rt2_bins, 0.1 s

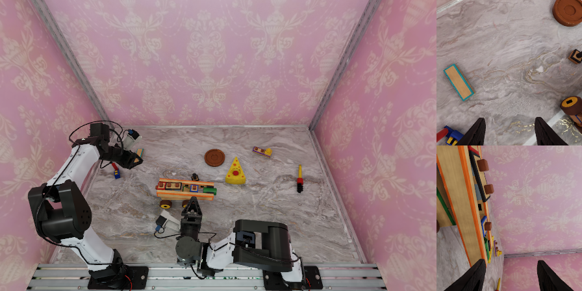R 205 40 167, 100 -4 0, -1 -14 99, 60. L 420 306 151, 43 -38 -82, -60 -80 6, 55. Camera -114 -57 872, 64 1 -77, 0 -100 -1

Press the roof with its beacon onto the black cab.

0 128 127 130 130 130 128 87 128 128 128 128 128 128 103
